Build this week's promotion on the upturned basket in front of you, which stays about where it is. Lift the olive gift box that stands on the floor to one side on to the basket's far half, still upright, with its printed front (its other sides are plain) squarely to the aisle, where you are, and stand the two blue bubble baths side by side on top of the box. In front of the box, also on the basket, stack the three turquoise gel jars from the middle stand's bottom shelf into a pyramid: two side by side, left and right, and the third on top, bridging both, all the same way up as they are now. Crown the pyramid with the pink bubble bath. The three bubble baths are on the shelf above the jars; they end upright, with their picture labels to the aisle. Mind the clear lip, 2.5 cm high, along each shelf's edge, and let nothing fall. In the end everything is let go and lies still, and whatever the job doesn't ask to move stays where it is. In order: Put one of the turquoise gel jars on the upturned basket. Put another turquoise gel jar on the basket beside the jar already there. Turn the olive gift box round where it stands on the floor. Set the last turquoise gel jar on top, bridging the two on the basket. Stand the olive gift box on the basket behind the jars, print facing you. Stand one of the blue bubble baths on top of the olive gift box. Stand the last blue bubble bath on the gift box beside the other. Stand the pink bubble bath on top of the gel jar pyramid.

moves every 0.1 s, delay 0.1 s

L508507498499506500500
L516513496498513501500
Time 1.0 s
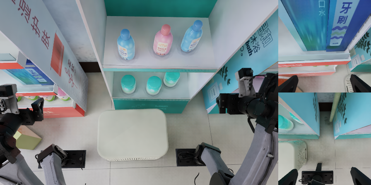C570 R585662302500589546600499502092 L405666302503556583600498498092

L526521493497520501500
L535524491497526500500
L543525490497528500500
L550524490498528500500
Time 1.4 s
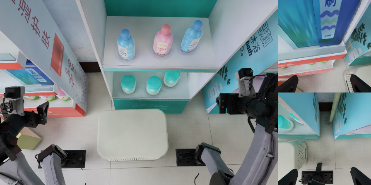C570 R585662302500589546600499502092 L409672301513560579599499484092

L543518490499523500500
L537515492500515501500
L531514496500508502500
L531515499499505502500
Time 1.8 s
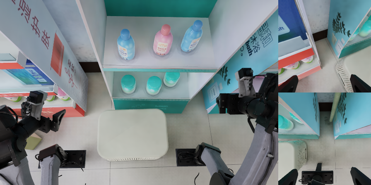C570 R585662302500589546600499502092 L424679298534562570591498458092

L524512504
L518508510501491501500
L518507512503488500500
L519505515504485500500
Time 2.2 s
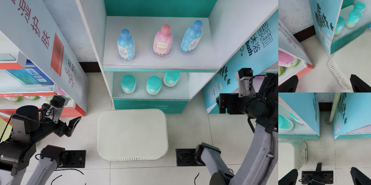C570 R585662302500589546600499502092 L437686295542567561584498445092

L522505517504483499500
L523503519504481498500
L522504521504480498500
L524503520505479498500
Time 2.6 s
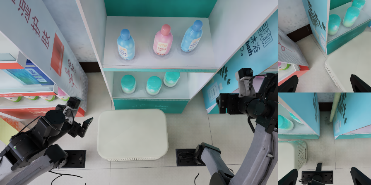C570 R585662302500589546600499502092 L447690295539569561585499447092

L526502519505480497500
L531503520506480496500
L533503522506479495500
L537502522507480494500
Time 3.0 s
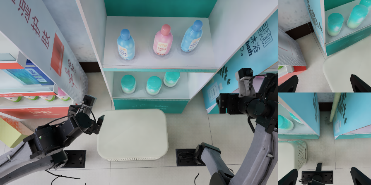C570 R585662302500589546600499502092 L457696298528571564590503458092

L526494518507484493500
L528490520508484492500
L532487523509482490500
L540494526509482493500
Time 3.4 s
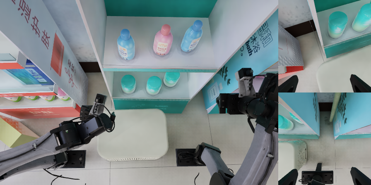C570 R585662302500589546600499502092 L466701302518572567595504470092

L529495520508485494500
L526495522509484494500
L527495526509483493500
L533501530509481495500
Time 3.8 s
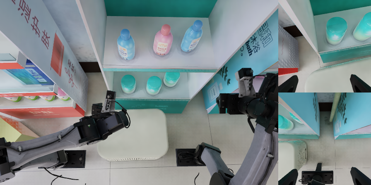C570 R585662302500589546600499502092 L475705308510570571598504482092

L531506533509480496500
L526505534510479496500
L521502533511480497500
L512498526510484497500
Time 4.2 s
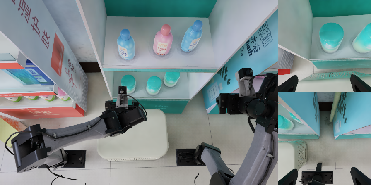C570 R585662302500589546600499502092 L486711315499568574600504498092

L506497525509485499500
L501497523508486500500
L502498523507487502500
L498501519506489504500
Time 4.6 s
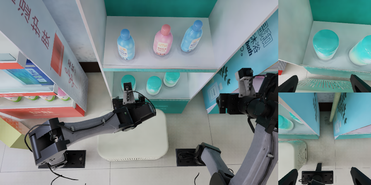C570 R585662302500589546600499502092 L492712321494564576600499509092

L495500516505490505500
L493500514505491505500
L493499514505491505500
L493500514505491505500
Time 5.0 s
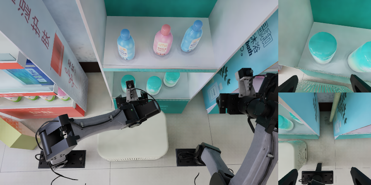C570 R585662302500589546600499502092 L495714324490563577599497515092

L493500514505492506500
L492500512504493506500
L490498509504494506500
L489497508504495506500
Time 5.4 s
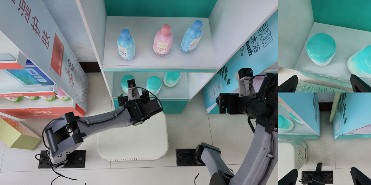C570 R585662302500589546600499502092 L496715326487563577598497519092

L489496507504496506500
L489496507504496507500
L489497507504496507500
L491498506503497506500
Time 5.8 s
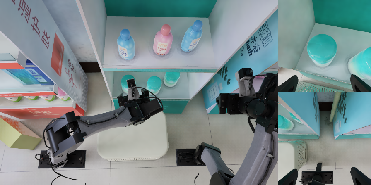C570 R585662302500589546600499502092 L495715327485562577598498521092

L493499504502498504500
L496499502
hold
hold
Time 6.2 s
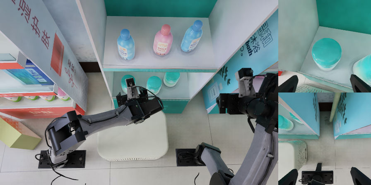C570 R585662302500589546600499502092 L493714328480559578597502523092

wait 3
L501506505500503500500
L501511511500506500500
L499517519499507500500
L497521524499507500500
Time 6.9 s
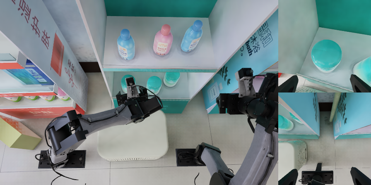C570 R585662302500589546600499502092 L492715330480558579597503523092

L501523528499507498500
L504526529498507498500
L507527524498507498500
L507525518497507498500
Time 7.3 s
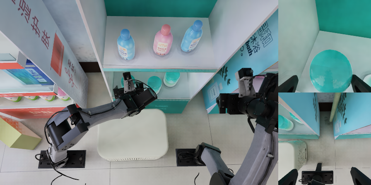C570 R585662302500589546600499502092 L489720340480557580597503522092

L507518509497507498500
L509512502497506498500
L509509498497506498500
L508509497497505498500
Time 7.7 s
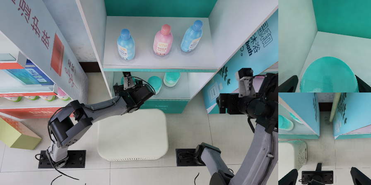C570 R585662302500589546600499502092 L488724344481557580598503521092

L508509497497505498500
L508508497497505498500
L506508497498504499500
L504506497498503499500
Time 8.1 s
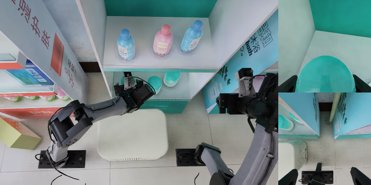C570 R585662302500589546600499502092 L490725344484558580598502519092

L502504498499502500466
L502501498500501500466
L501500499500500500482
L500500499500500500485
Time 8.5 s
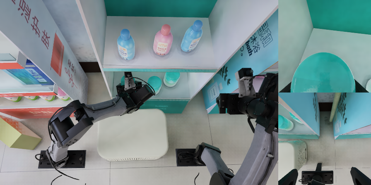C570 R585662302500589546600499502092 L490726344486560579599502516074

L500499500500500500485
L500500499500500500485
L500492499
L499484500
L499469500
L499455500
L500455500
L500457501503499498490
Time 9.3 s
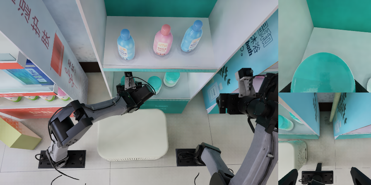C570 R585662302500589546600499502092 L490726343484562577599505516074

L501458504505499496490
L502458505506499495490
L503458506507499494490
L504458506507499494490
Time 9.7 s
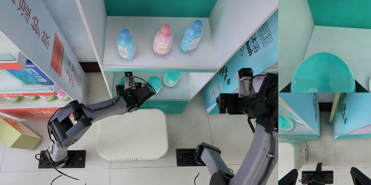C570 R585662302500589546600499502092 L489725342483564575599508515074

L505460507507498494490
L505467507507498495490
L502480505505498497490
L497494502503498500490
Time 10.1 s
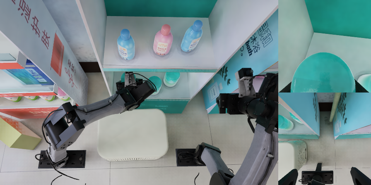C570 R585662302500589546600499502092 L491716343487562578599502515074

L495501501
L497502501
L497503501
L498503500
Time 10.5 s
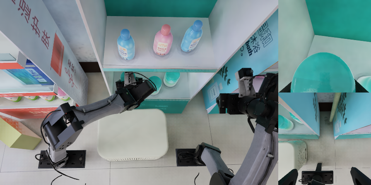C570 R585662302500589546600499502092 L491714343486560579599502516074

L499504500
L499504500
L499504500
L500504499
L500504499
L500504499
L502496487500506500490
L504488475500512500490
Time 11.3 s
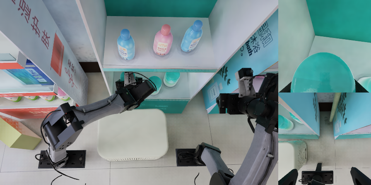C570 R585662302500589546600499502092 L490714343486560579599502516074

L504485476500511499490
R493511495496497500500 L513472471501515496490
R486523491492493500500 L518468469501518494490
R484528488491492500500 L514475467500519496490
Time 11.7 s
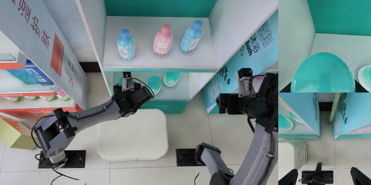C570 R584663302499589545600499503092 L489712336490559580600505508074

R480530488491492499500 L514480464499520497490
R478530488493493498500 L514485464498520497490
R475533489493493498500 L514487460498521497490
R475531496497497498500 L513489461498521496490
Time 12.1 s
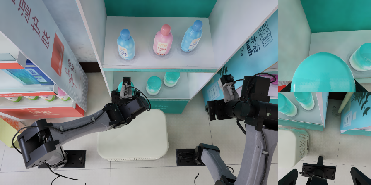C570 R576674298494594533599501516092 L489706325503558581600505493074

R474528503501500499500 L513490463498520496490
R473527509503502499500 L513492466498519496490
R474522514506505500500 L512495465498518496490
R475518518509507500500 L511497464497518496490
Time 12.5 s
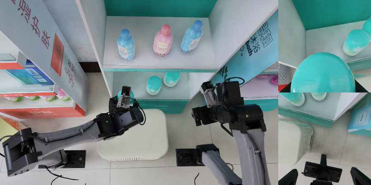C570 R565685296492596528597500525092 L489704315514559580598505479074

R477514521511509501500 L509498459497519495490
R479512522512509501500 L508498455497521495490
R481509522512509502500 L508499454497521495490
R478510526513509502500 L509499454497521496490
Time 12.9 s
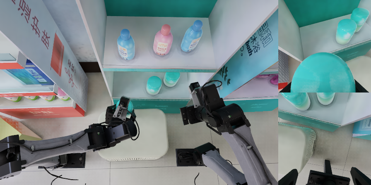C570 R557691299493594533597499524092 L487705303526559576593505464074

R474512529514509502500 L508500454497520496490
R470515533514510502500 L507502452497520496490
R479510527512509501500 L507502464497516497490
R479508530513510502500 L505503465497515498490
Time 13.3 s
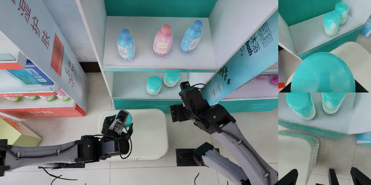C570 R548697304493591541598498521092 L487705290539559571586504449074

R477508532514510502500 L503505462497516498490
R472513535515509502500 L500507453497518499490
R480509528512507502500 L500505465497514499490
R480506530513508502500 L500507473497511499490
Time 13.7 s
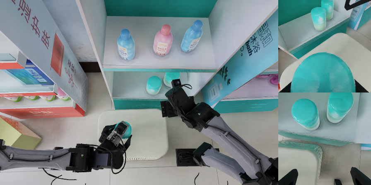C570 R540702311494587549599497516092 L487707279550559564577504437074

R477505533515508502500 L498512477497509499490
R472510534515507502500 L497515475497509499490
R479508528513507502500 L501510477497508498490
R483503526513507502500 L505506485497504496490
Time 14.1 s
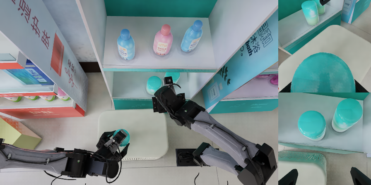C570 R532706318495583556599497513092 L485711272553560559571506430074

R485500524512507502500 L506504492497502495490
R486502522511506501500 L506505494497501495490
R488502519509505501500 L506505494498501496490
R490499517509505501500 L508503494498502495490
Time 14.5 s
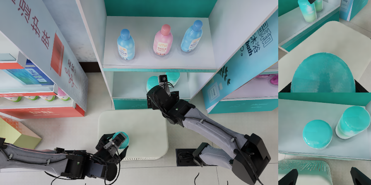C570 R527708323497578562600497509092 L484714271554561558570506429074

R491498515508504501500 L508502494498502496490
R492498513507504501500 L508503494498502496490
R492498513507504501500 L508503494498502497490
R492498513507504501500 L508504494498502497490
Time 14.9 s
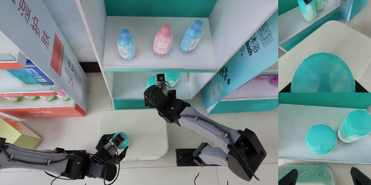C570 R525710326497576565600498507092 L484715271555560558570505429074

R492497512507503501500 L507504494498502497490
R494496510506503501500 L507504494498502497490
R496494508506503501500 L507503494498502498490
R497494507505503500500 L508502494498502498490
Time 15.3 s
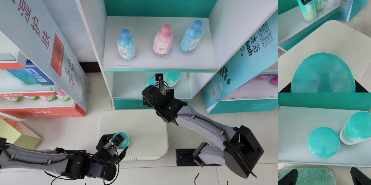C570 R523711328497574567600498506092 L484716271555560558570504429074

R498495506504502500500 L508501494498502498490
R498496506504502500500 L508501494498502498490
R498495505504502500500 L507500494498502498490
R498496505503502500500 L505500495
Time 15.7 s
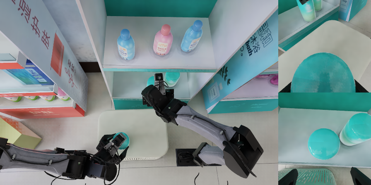C570 R523710328498573568600498505092 L485716270556560558570504428074

R499496503 L504500496
R499497503 L502501497
R499496502 L501501498
R498496502 L501501498
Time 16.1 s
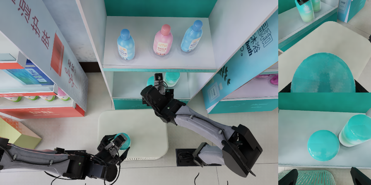C570 R523710329499572569600497504092 L486716270557559557569502428074

R498497501 L501501498
R499498501
hold
hold
